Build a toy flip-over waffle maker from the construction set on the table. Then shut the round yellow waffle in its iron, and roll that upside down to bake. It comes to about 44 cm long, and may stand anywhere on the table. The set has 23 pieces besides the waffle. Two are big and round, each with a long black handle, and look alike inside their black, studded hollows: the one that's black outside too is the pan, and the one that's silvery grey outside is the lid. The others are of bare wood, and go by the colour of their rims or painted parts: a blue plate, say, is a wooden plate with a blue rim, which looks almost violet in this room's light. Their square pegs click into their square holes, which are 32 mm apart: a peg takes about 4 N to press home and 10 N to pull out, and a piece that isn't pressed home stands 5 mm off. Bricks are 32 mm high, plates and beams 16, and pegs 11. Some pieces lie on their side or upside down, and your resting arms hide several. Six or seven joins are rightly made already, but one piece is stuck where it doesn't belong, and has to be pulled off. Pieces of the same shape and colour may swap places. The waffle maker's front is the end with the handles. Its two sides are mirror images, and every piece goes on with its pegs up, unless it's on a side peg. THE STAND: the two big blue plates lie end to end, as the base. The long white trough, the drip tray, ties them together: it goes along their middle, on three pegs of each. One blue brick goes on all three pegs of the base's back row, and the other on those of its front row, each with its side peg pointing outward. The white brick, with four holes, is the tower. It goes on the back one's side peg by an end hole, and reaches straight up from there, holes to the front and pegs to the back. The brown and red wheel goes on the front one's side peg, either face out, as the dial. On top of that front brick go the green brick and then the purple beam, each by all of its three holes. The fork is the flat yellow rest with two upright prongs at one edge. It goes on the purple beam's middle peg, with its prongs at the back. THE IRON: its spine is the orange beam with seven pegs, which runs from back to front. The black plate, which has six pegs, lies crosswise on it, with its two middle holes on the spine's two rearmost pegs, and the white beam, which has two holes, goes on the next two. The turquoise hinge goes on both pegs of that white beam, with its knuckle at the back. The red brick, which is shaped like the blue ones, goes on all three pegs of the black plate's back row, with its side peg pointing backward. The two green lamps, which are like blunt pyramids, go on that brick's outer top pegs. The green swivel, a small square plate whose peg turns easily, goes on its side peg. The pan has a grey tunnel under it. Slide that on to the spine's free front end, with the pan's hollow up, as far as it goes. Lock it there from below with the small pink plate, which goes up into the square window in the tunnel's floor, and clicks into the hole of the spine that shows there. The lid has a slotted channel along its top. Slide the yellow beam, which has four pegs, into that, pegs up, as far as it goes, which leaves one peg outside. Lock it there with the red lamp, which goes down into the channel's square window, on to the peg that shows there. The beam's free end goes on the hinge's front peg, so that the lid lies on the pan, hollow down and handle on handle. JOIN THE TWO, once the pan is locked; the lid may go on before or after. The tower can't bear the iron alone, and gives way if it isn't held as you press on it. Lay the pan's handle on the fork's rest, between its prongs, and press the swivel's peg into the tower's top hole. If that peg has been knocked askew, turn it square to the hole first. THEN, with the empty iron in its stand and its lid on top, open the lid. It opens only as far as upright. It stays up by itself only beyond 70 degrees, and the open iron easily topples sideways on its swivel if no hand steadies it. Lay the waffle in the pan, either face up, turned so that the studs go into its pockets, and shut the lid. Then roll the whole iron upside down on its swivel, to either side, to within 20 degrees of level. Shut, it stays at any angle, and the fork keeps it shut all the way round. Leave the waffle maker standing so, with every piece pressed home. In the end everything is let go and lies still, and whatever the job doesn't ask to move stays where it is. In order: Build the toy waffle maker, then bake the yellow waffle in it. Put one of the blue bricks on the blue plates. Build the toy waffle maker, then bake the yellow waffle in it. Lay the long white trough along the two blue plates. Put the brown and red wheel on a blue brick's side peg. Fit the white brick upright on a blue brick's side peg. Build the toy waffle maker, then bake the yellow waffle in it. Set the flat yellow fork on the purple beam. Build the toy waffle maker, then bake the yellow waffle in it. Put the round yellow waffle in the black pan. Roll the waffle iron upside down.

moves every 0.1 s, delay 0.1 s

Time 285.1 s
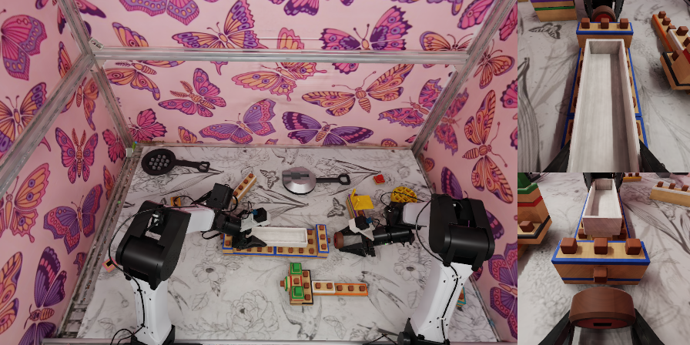C550 R566714360409542502502499600051 L509711361584554499498500400052

L499503500
R496499499 L499503500
R489498498500501501490 L499503500
R486498498 L499503500
R489497497 L499503500
